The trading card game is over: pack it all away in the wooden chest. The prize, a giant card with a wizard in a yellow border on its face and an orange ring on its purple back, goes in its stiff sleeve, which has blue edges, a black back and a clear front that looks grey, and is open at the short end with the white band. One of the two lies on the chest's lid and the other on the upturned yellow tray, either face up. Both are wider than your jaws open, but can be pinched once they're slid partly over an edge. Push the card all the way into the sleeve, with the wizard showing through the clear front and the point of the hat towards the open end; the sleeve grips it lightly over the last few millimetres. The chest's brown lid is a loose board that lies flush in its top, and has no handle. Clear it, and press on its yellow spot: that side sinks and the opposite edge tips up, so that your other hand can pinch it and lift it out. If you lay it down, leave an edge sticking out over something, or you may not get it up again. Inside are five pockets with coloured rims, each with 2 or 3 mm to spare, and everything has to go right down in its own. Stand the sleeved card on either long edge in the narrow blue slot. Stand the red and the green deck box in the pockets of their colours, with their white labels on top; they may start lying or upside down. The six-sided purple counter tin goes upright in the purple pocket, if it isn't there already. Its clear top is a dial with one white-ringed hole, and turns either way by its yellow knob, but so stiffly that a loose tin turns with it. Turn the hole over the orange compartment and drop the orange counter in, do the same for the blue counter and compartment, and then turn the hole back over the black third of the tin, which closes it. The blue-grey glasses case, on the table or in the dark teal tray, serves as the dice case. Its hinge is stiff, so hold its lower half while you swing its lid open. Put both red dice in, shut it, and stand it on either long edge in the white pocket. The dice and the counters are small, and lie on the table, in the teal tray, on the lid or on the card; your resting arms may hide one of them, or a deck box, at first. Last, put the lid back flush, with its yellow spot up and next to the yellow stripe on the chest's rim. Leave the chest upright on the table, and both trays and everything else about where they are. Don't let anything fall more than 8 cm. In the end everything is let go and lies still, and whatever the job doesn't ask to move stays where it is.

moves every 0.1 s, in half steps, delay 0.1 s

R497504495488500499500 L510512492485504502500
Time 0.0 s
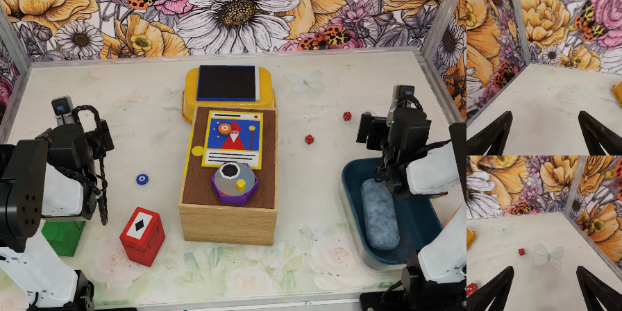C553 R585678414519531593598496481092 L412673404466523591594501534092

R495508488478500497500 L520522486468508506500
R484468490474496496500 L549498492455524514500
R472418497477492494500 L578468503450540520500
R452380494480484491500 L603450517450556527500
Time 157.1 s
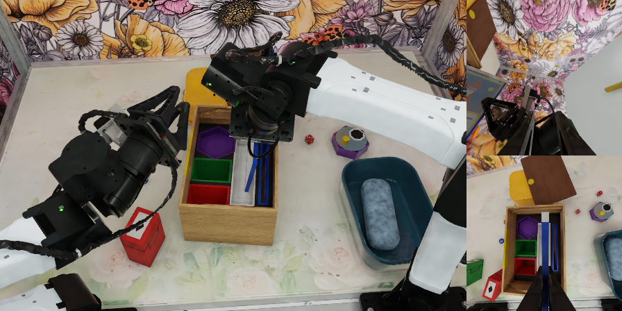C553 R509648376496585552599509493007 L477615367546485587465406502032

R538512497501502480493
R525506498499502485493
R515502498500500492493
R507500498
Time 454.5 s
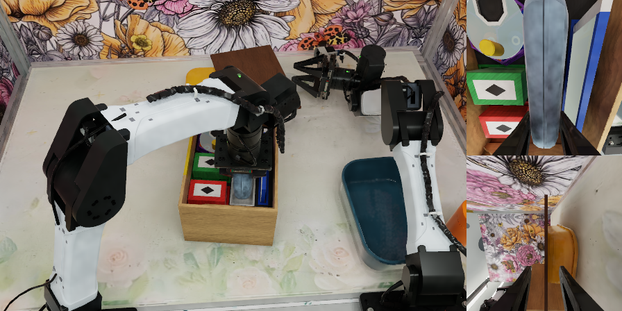C553 R536686460403501522501600500042 L503675371500599517600501494038

L507498504510500494490
L507498506508500494490
L505496505508500494490
L505498503507500496490
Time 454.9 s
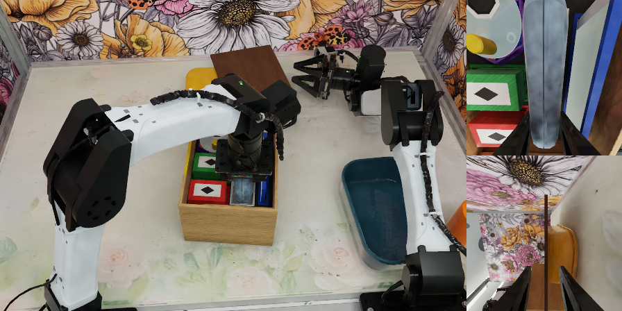C553 R536686460403501522501600500042 L503678371501598518600500494038

L503500503507500496490
L503498503507500496490
L502502500505500497490
L499508498
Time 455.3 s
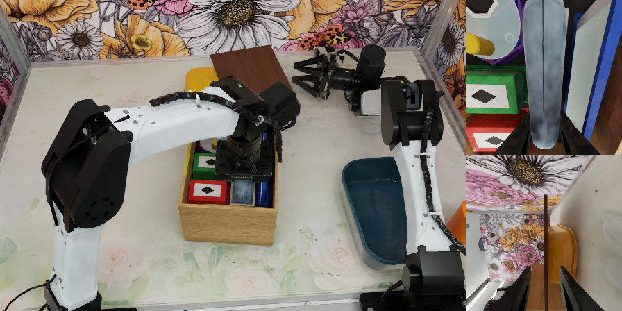C553 R536686460403501522501600500042 L503678371501598519600500494038

L497510497502500500490
L497510495
L497508495
L497508495
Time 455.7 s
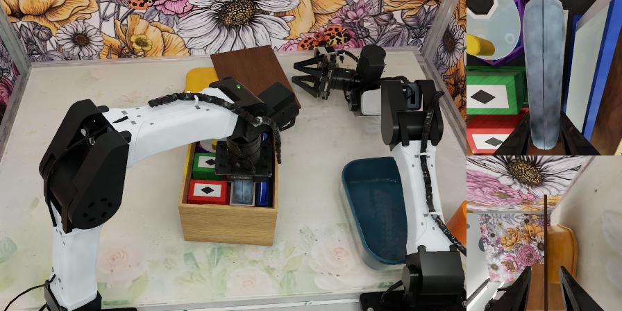C553 R536686460403501522501600500042 L503678371502598520600499494037

L497508495
L497508495
L497508495
L497508495
L497508495
L497508495500500502514
L497510495500500502509
L497510495500500502508
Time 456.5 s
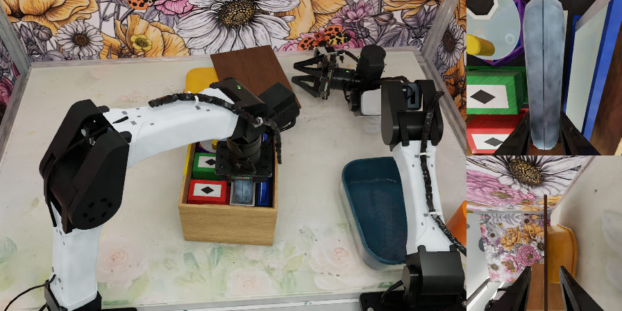C553 R536686460403501522501600500042 L503679371502598520600499495042

hold
L501496502
L501496502
L501496502
L502496500
L502496500
L502496500
L502496500
L502496500
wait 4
L501496502
hold
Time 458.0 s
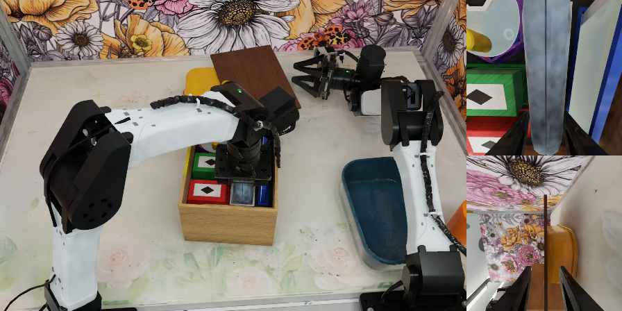C553 R536686460403501522501600500042 L503679370501598520600500495046

hold
hold
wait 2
L491492494497500503500
L484484490494500507500
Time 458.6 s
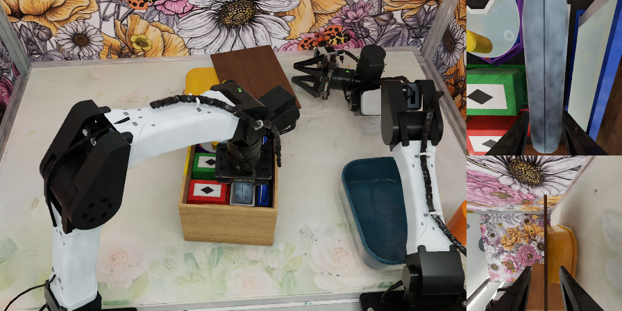C553 R536686460403501522501600500042 L503679370501598520600500495046

L481456485494500507500
L482432483494500507500
L473414500497496505500
L466408512498490501500
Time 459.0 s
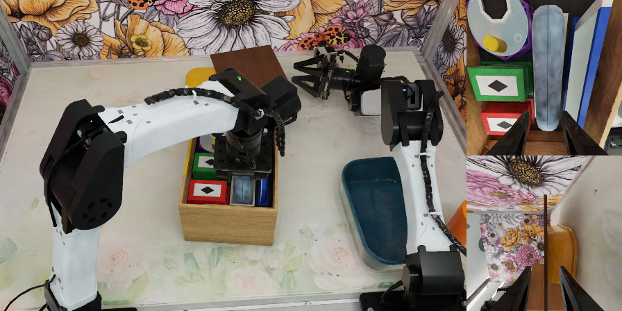C553 R536686460403501522501600500042 L502670370500598519600501495046

L447434532498482501500
L429462546497476503500
L423482553497472503500
L425486552498474501500
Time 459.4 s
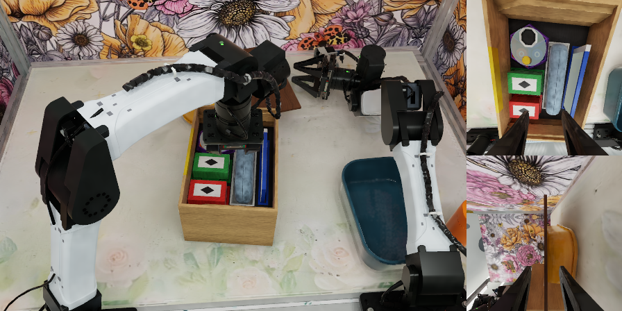C553 R536686460403501522501600500042 L494660377499598519600500505046

L428488550498474501500
L426490550498474501500
L446494534498480501500
L445498532498482501500
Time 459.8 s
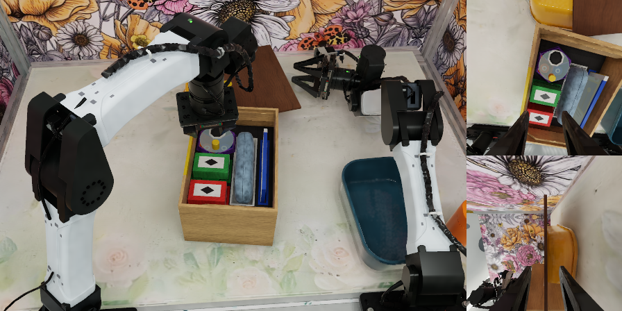C553 R536686460403501522501600500042 L484657385497598520598500518046

L438500532498480501500
L426498539498476501500
L441498531498480501500
L440498526498480501500
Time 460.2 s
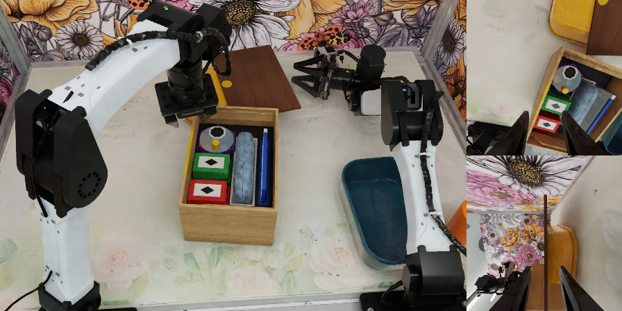C553 R536686460403501522501600500042 L473655392494598520595499531046

L436500525496480501500
L424500531496476501500
L438500526496480501500
L437502519496480501500
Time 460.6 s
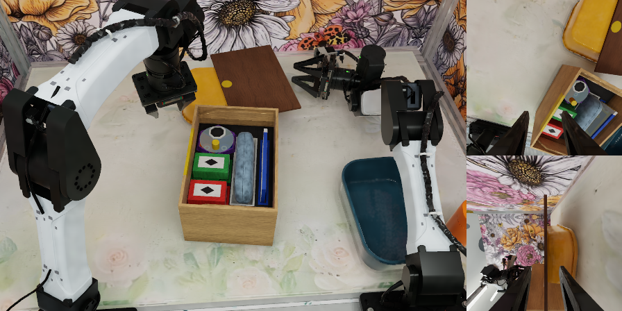C553 R536686460403501522501600500042 L462654397492598519591499542046

L434502517496480501500
L428500517496478501500
L438500516496480499500
L450502512496484499500
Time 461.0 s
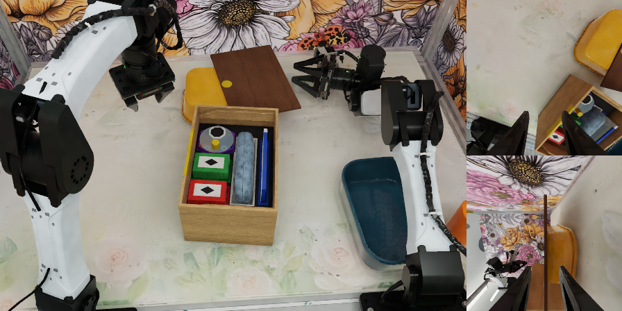C553 R536686460403501522501600500042 L453652399490598518586500550046

L459506506496488499500
L463506507496488499500
L465506508498488500500
L469504507498490500500
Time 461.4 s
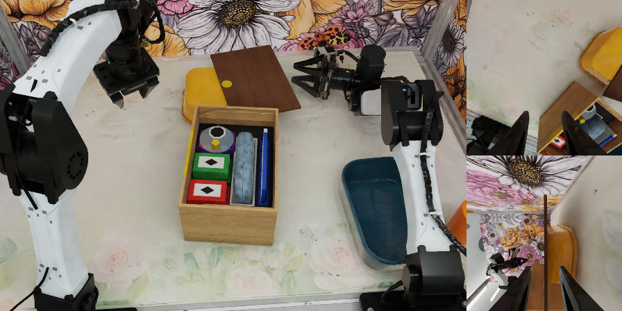C553 R536686460403501522501600500042 L446651400489598517582500557046

L476506504498492500500
L483506504498494500500
L483506504498494500500
L482504506498494500500
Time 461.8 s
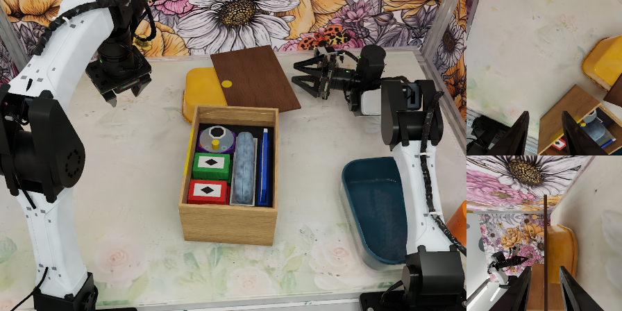C553 R536686460403501522501600500042 L444651401488598517581500559046

L480504507498492500500
L480506507498492500500
L486508505498494500500
L491510502
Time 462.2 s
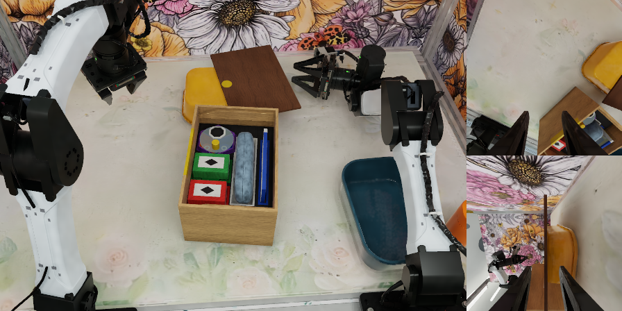C553 R536686460403501522501600500042 L441651402488598517579499561046

L494510500
L494510500
L496510501
L496510501
L496510501
L496510501
L498510501
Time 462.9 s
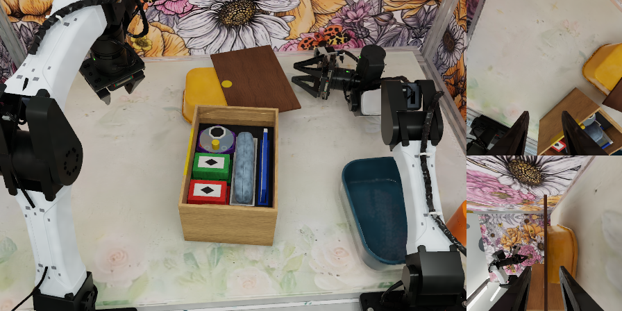C553 R536686460403501522501600500042 L440651402488598517578499562046

L500508500
L502506500
hold
hold
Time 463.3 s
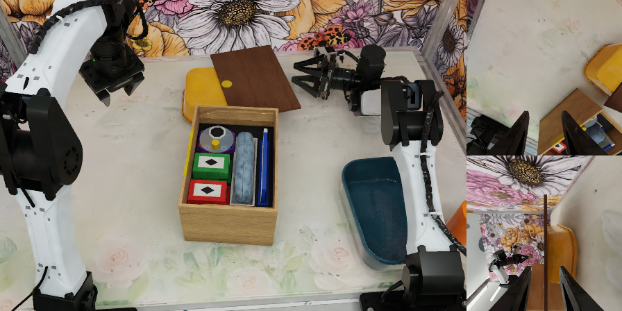C553 R536686460403501522501600500042 L440652402487598516578500562046

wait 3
R494502500
R488502499
R474504496
R467504494
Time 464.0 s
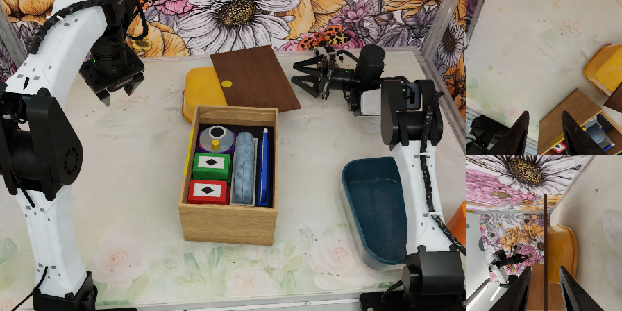C553 R534686460402501522501600500042 L440652402487598516578500562046

R470504495
R474504496
R483504496
R484502496
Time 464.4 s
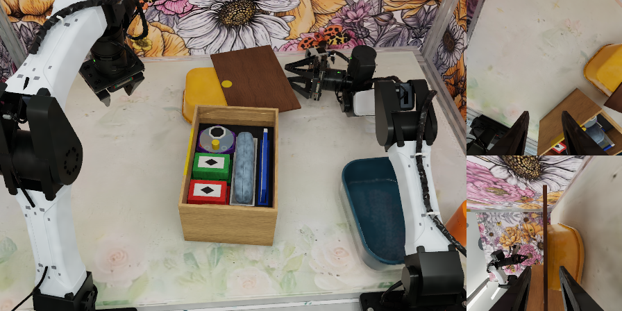C553 R529686459402501521501600499042 L440652402487598516578500562046

R483500496
R484494496
R484492496504504499500
R484490496504504499500
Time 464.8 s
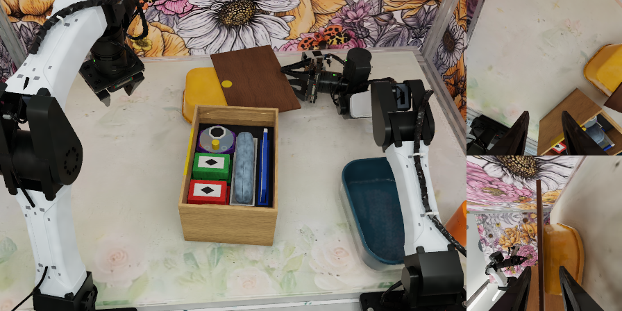C553 R527688458402501521501600497042 L440652402487598516578500562046

R488486497506504500500
R494480499508504500500
R498478500508504500500
R500476500508502500500
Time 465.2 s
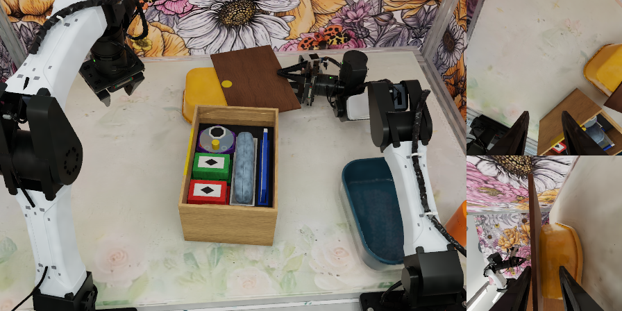C553 R525689457402502522501600496042 L440652402488598516578500562046

R500474502508502500500
R500474502508502500500
R500474500508502500500
R500476500508502500500
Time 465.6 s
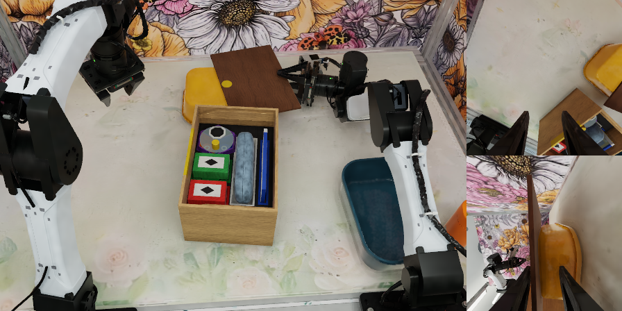C553 R526689457403502522501600496042 L440652402488598516578500562046

R500478502508500500500
R500488502
hold
hold
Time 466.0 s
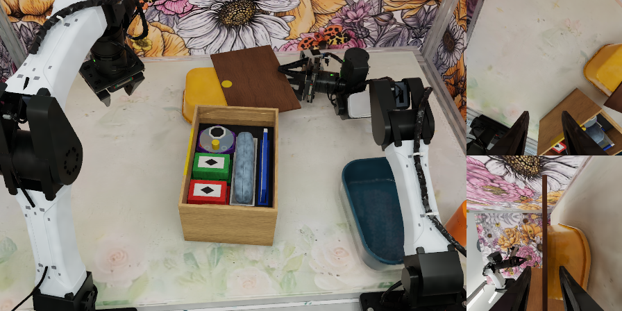C553 R526686457403501523501600500042 L440652402488598516578500562046

R500502500500500500460
R500502500498500500460
R500502500498500500480
R500504500498500501495
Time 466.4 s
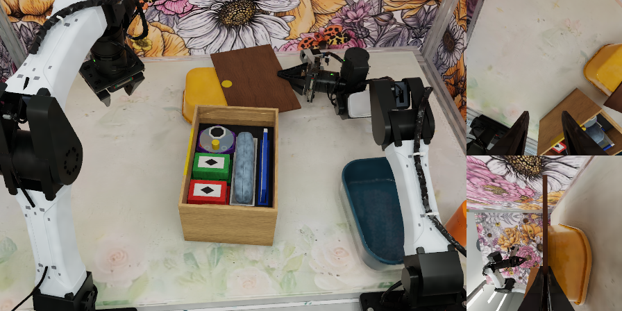C553 R526686458403501523501600501006 L440652402488598516578500562046

R500504500498500501495
R500504500498500501495
hold
hold
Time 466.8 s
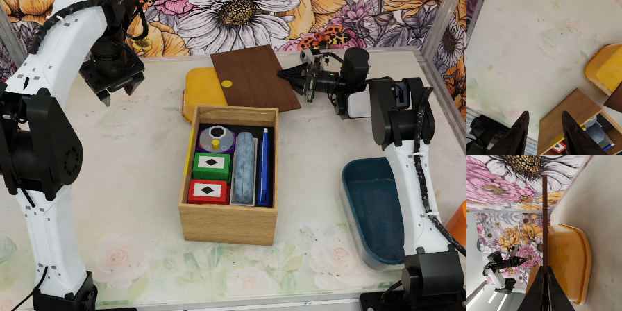C553 R526686458403501523501600500006 L440652402488598516578500562046

hold
hold
R500504500
R500504500
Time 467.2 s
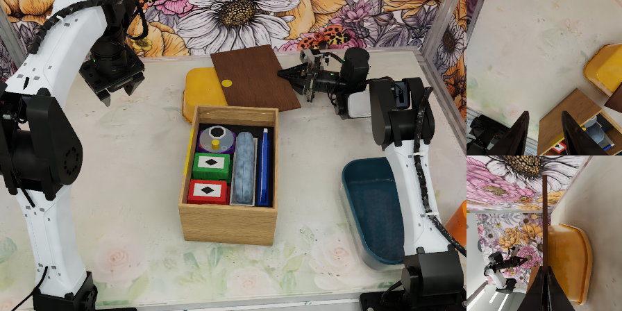C553 R526685458403501523501600500006 L440652402488598516578500562046

R500506500
R500506500
R500508500
R500508500
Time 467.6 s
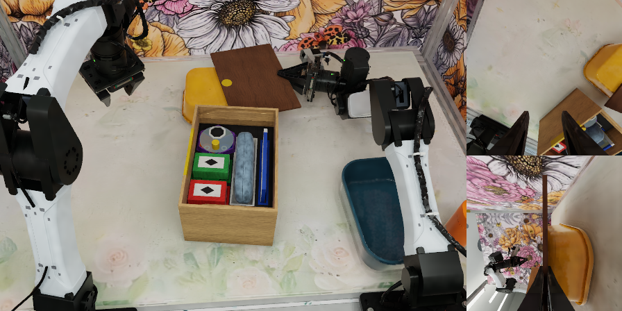C553 R526685457403500523500600500006 L440652402488598516578500562046

R500508500
R500506500
hold
hold
hold
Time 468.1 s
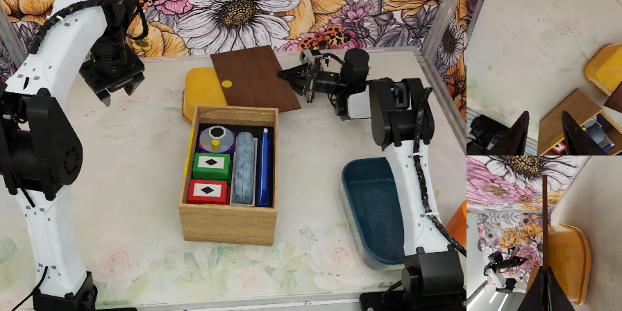C553 R526686457403501523501600500006 L440652402488598516578500562046

R500494502498500500494
R500486502496500499494
R499458504494500499494
R498432508490502498494
R493390513490504498494
R488350516494506499494
R489360512
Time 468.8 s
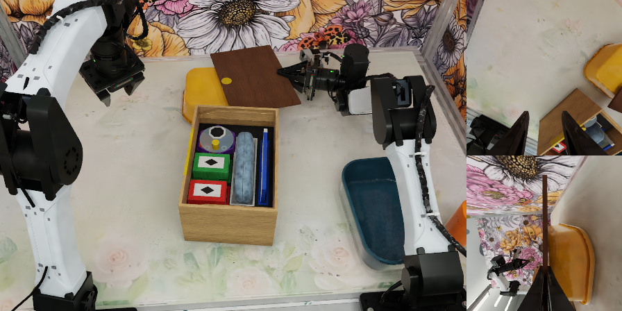C553 R525681459403503524501600492006 L440652402488598516578500562046

R481342501509506498495
R477338494509508498494
R466332477507510496494
R475364475507508496494
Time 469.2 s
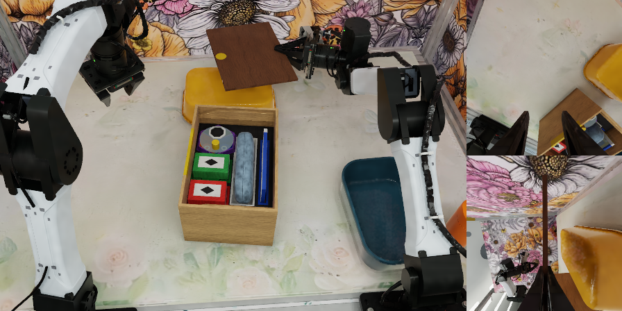C553 R521662460404503527502600494006 L440652402488598516578500562046

R472368464507510496494
R469384449503512495494
R465388434500516492494
R458382411504518491494
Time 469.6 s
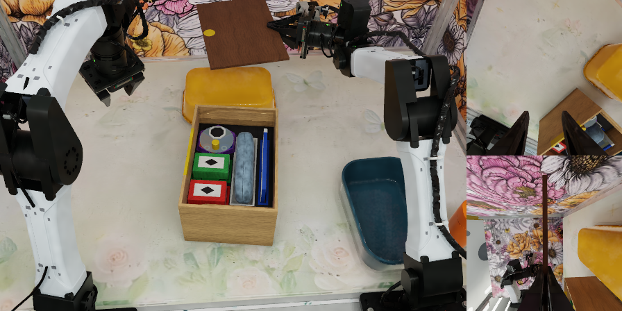C553 R515646454405506532504600495006 L440652402488598516578500562046

R458374395511518490494
R471396394511518488494
R483422403511518488494
R495448414509518488494
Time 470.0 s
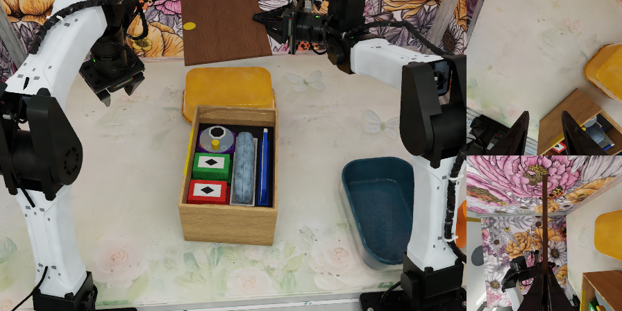C553 R507630438408509538509600498006 L440652402488598516578500562046

R503472445504514491495
R505480439506514491494
R506480427509512490494
R505478404509512488495
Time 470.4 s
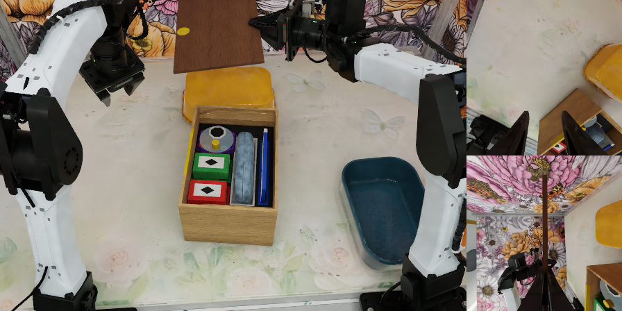C553 R506632429412515545515599496006 L440652402488598516578500562046

R503462422512508493494
R508464426516508494494
R515480423515510491494
R518500412511510488494
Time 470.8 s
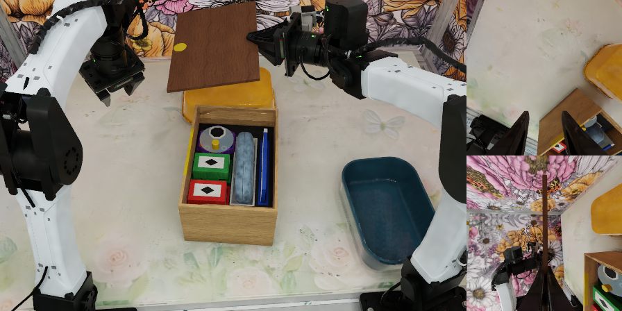C553 R505630417414519548520598497006 L440652402488598516578500562046

R513492429510506492494
R517490432514506493494
R523500432515508491494
R527516416513508489494
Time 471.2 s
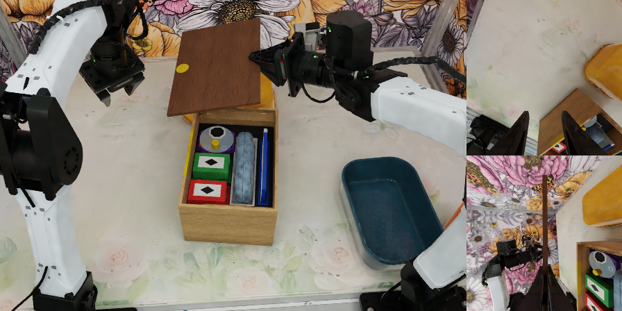C553 R506633407417523551525597497006 L440652402488598516578500562046

R521502433513506491494
R521502439515504491494
R525510440515506491494
R531528425513506489494
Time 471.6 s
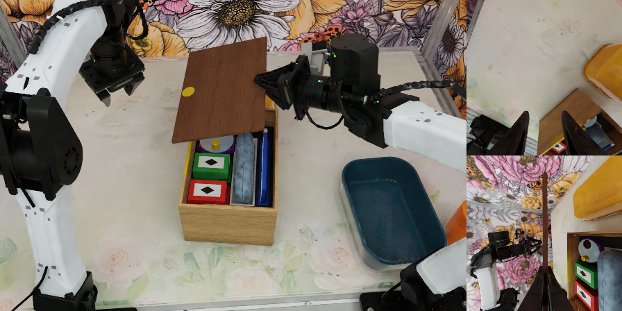C553 R509638396420527554532595499006 L440652402488598516578500562046

R525516442512504493494
R520510451513502497494
R518510461513502499494
R517514457513500499494
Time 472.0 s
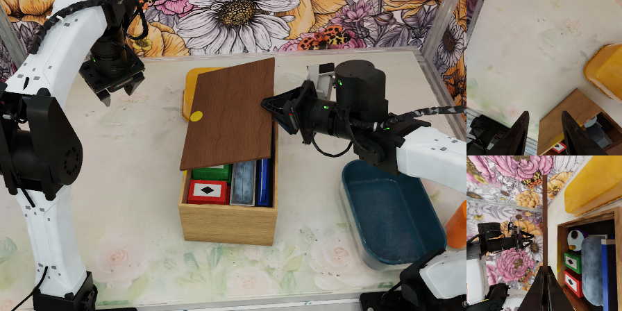C553 R512645387423532555537593498006 L440652402488598516578500562046

R513500466514498501495
R508494477516498504495
R504492484515498506494
R501496486515496508495
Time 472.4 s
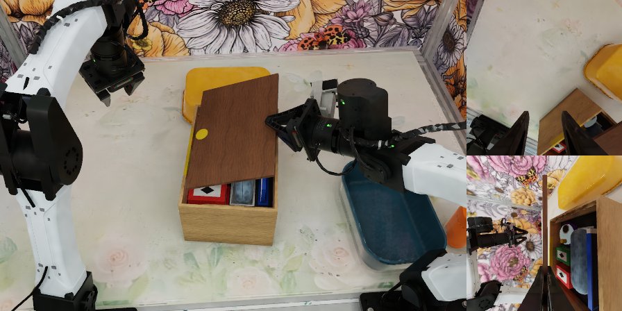C553 R513649383423534555539592499006 L440652402488598516578500562046

R501490488514496510495
R500484492514496510495
R498482491514496510494
R498484493513496507494
